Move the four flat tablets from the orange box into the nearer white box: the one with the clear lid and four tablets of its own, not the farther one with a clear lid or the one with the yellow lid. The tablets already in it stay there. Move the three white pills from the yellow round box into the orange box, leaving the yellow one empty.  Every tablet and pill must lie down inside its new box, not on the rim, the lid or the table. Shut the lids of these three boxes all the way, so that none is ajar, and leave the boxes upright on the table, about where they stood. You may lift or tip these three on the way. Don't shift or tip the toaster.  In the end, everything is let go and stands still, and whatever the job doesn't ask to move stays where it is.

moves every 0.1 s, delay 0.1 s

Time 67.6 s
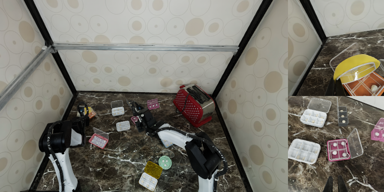C547 R499700378467569564589499547010 L398709400473521594593530520003

L501496495509500503500
L501500494506500502500
L501500494503500501500
L501496496
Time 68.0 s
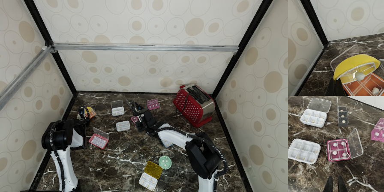C547 R499700378467569564589499547010 L399709400473513595593531522003

L501497496
L501498496
L501499496
L501499497
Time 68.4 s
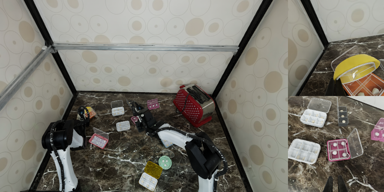C547 R499700378467569564589499547010 L399708399473512596592531522003

L501498498
L500498499
L500498500
L500497500
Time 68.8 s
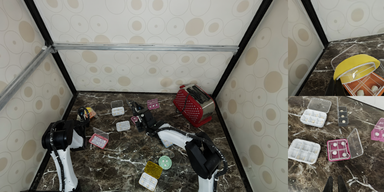C547 R499700378467569564589499547010 L399709399473512596592531522003

L500498500
L500498500
L500498500
L500498500
L500498500
L500498500
L500498500
L500498501
L500498501
L500498501
L500498501
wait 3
